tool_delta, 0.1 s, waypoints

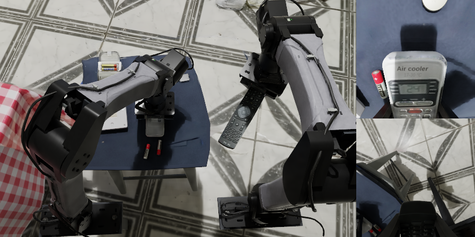R 193 677 337, 4 100 7, 85 0 -52, 42. L -76 804 319, -8 100 2, 100 8 1, 52. Camera 814, -1 93 36, 100 1 0

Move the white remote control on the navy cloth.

R500500500500501501480 L505499500497504497479
